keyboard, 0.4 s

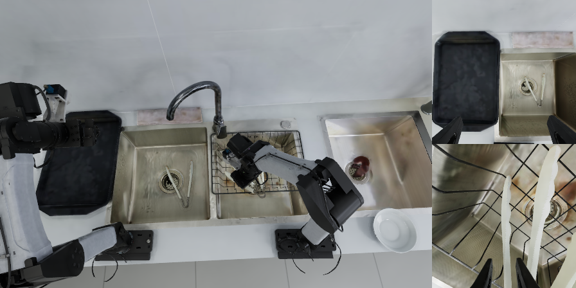R 90 873 197, -13 98 -15, 76 20 62, 28. L -379 573 266, -2 89 45, 100 0 4, 95. Camera 885, -1 93 37, 100 1 0

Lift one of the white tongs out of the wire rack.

R> f10 x1
